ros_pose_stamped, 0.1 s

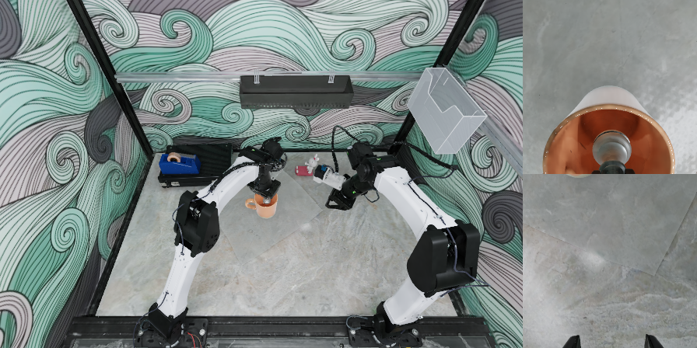R 346 -185 175, 21 36 -91, 85 -52 -1, 37. L 416 27 116, 19 -12 -97, -55 -83 0, 15. Camera -128 36 876, 64 1 -76, 0 -100 -1
right_pose: {position: {x: 0.3461, y: -0.1851, z: 0.1755}, orientation: {x: -0.853, y: -0.478, z: -0.181, w: 0.108}}
right_gripper: {position: 0.0371}
left_pose: {position: {x: 0.4158, y: 0.0267, z: 0.1162}, orientation: {x: 0.951, y: -0.288, z: 0.111, w: 0.032}}
left_gripper: {position: 0.0149}

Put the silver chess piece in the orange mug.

right_gripper: {position: 0.0377}
left_pose: {position: {x: 0.4199, y: 0.0257, z: 0.0899}, orientation: {x: 0.953, y: -0.284, z: 0.105, w: 0.025}}
left_gripper: {position: 0.0000}
